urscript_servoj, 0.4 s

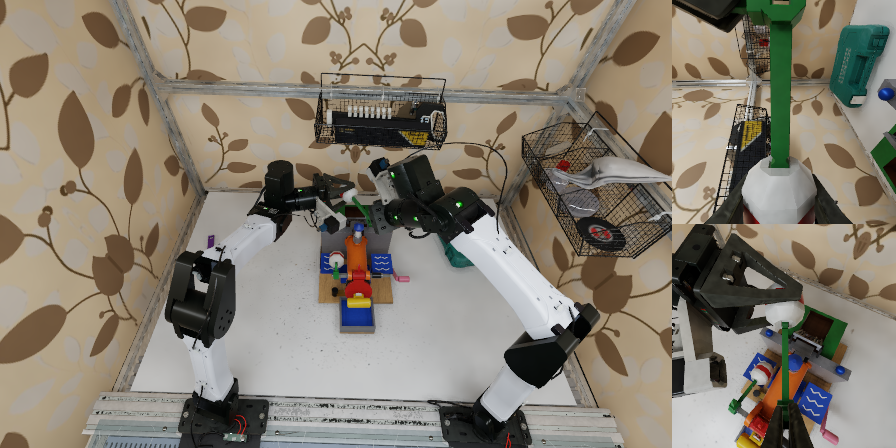R joints 39 99 115 -59 3 7, 363 -29 333, 59 41 -69, 52 -85 -6, 5. L joints -17 107 84 16 55 96, 457 27 305, 31 -95 -8, -3 7 -100, 40. Camera -128 51 879, 64 1 -77, 3 -100 1
servoj([0.6861, 1.7218, 1.9996, -1.0380, 0.0594, 0.1218]) # right
rq_move(241) # right
servoj([-0.2968, 1.8681, 1.4628, 0.2821, 0.9674, 1.6720]) # left
rq_move(148) # left

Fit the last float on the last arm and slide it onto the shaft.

servoj([0.6861, 1.7218, 1.9986, -1.0379, 0.0600, 0.1218]) # right
rq_move(255) # right
servoj([-0.3096, 1.8461, 1.4419, 0.2761, 0.9422, 1.6849]) # left
rq_move(255) # left
